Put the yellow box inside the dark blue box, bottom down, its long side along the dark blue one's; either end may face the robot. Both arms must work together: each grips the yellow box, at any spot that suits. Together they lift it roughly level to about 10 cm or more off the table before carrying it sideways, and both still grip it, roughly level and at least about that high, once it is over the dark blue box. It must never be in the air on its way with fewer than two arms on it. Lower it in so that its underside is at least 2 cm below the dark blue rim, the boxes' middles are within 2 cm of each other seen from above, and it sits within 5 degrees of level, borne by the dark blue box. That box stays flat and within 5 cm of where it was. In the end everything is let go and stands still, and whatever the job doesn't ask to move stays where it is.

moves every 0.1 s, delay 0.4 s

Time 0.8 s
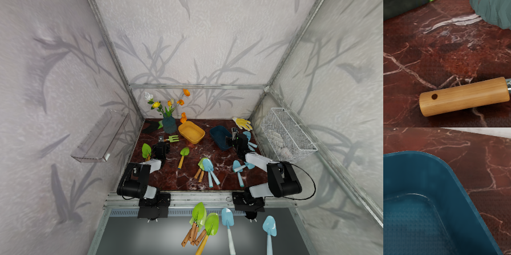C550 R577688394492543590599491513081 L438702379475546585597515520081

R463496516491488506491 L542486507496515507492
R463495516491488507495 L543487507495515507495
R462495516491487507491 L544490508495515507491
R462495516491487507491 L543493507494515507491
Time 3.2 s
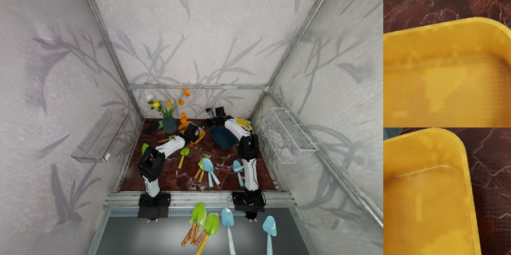C550 R523683424433562541569531565032 L506685396529564571571536439034

R489501500497494502500 L513499501499506502500
R491501498498495502500 L510500499499505502500
R493502495498496501500 L507501499499503502500
R494501496498496501500 L506500499
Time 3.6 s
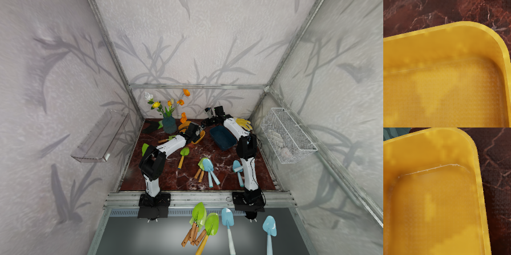C550 R521683424431562538567534566032 L508685396531566569568536436034

R494501496499496501500 L506499500
R495500497499496501500 L505499500
R495501497499497501500 L504499500
R496501498500497501500 L504500500
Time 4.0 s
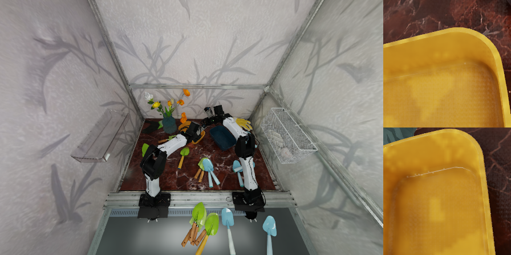C550 R520683424430562536566535567032 L509685396531567568566536434034

R497501498 L502500500
R498500499
hold
hold
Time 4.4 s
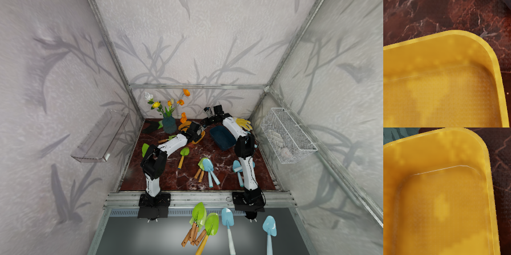C550 R519683424430562534564535568032 L510684396532567567565536433034

hold
hold
R501506506503501497500 L505505499497500497500
R502511511506501495500 L509510497494501494500
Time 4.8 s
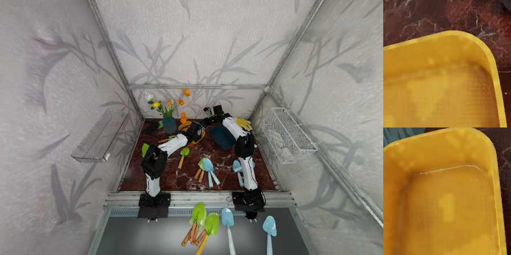C550 R519683423429562533563536569032 L510685396532567567564536433033

R501523519510501491500 L515523497490501491500
R501531527514502488500 L519533496487500488500
R501526524513502490500 L516527498489499489500
R498526520510502492500 L513527503493499491500
R495523517508502495500 L510524508498498493500
R494524515507502497500 L508525511500498494500
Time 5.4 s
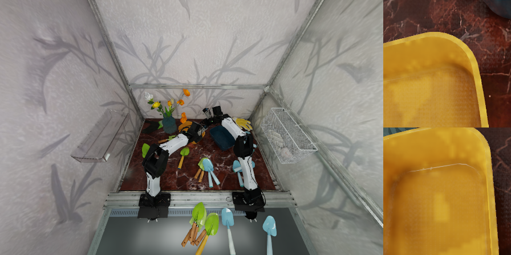C550 R518688425431563534563531571032 L513689395536570562564530430033

R496521511505503498500 L504522508500498496500
R498519509504503498500 L501521505499498497500
R499516508503503498500 L500518504
R499516508502503499500 L499518504
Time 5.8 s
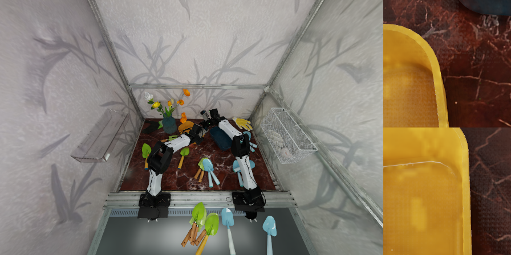C550 R516698430435565539564521574032 L518699396540572557566520427033

R499518506501503499500 L498519503
R500515504501503499500 L497517502
R501513503501503499500 L497515502
R501512503501503499500 L496514502
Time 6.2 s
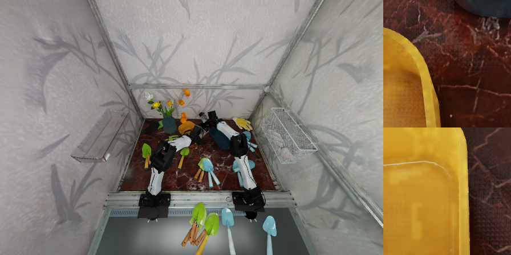C550 R514703431435564540565519574032 L519704398542571557566519427033

R502512504501503499500 L495516502
R502514504501503499500 L494517501
R502514503500503499500 L494516501
R503512503500503498500 L493513501
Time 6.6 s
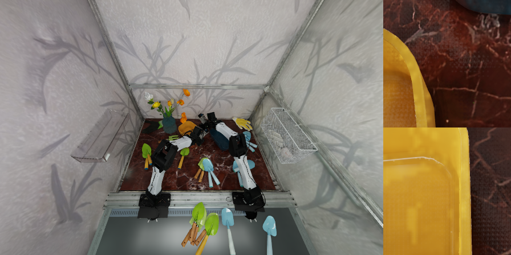C550 R513706431435564540564518574032 L520707398542571557566519427033

R503509503500503498500 L494509501
R503507503500503499500 L493508501
R504505503500503499500 L493508500
R504505503500503499500 L493508500
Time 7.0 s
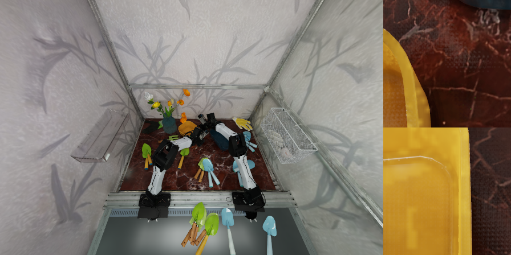C550 R512708431435564541564518575032 L520709398542571556566519427033

R503505502500503499500 L494507500
R503505501 L497503501
R502503500
hold
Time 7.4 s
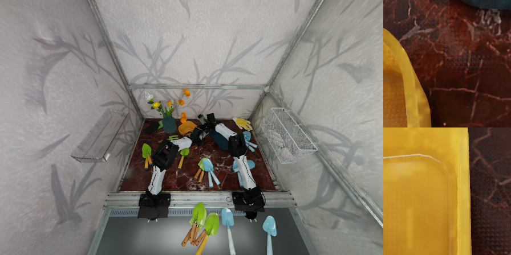C550 R512708432435564541565517574032 L520710398542571557566519427033

R500497501
R499496501
R500496500 L499502499
R500496500
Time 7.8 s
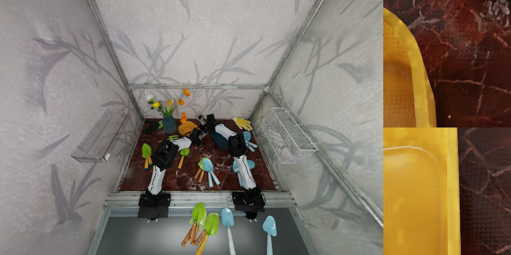C550 R513711432437565542566517573032 L519711399542571557567518428033

R499496500
R500497500
R500497500
R500497500
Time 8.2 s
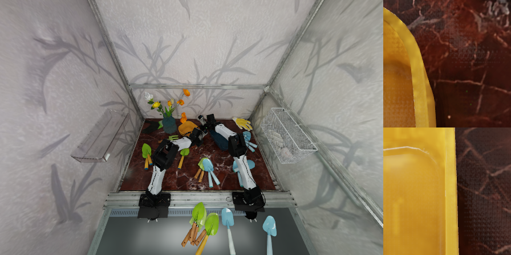C550 R513711432437565543567517573032 L518711399542571557567518428033

R499497500
R499497500
R500497500
R500497500
R500497500
R500497500
R500497500
R500497500
R500497500500499500495 L499498502501500500495
R500498501500499500495 L497497503501499500495
R500497501500499500492 L498497503501499500492
R499498500500499500492 L499497502500499500492
R499499500500499500492 L500497501500500500492
R500501499499499500492 L500497501501500500492
